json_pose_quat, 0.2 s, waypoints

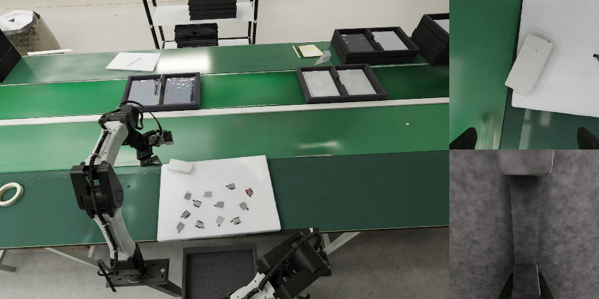R -123 -63 -50, 2 -3 -100, 100 1 2, 18. L 402 221 145, 9 -38 -92, -99 -16 -3, 90. Camera -149 -43 958, 57 0 -82, -4 -100 -3
{"right": {"position": [-0.123, -0.063, -0.050], "rotation": [0.020, 0.703, 0.711, -0.005], "gripper": 0.018}, "left": {"position": [0.402, 0.221, 0.145], "rotation": [0.119, 0.745, -0.636, 0.164], "gripper": 0.090}}

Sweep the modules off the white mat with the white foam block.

{"right": {"position": [-0.097, -0.082, -0.071], "rotation": [0.007, 0.706, 0.708, -0.004], "gripper": 0.000}, "left": {"position": [0.409, 0.196, 0.125], "rotation": [0.164, 0.655, -0.725, 0.140], "gripper": 0.089}}
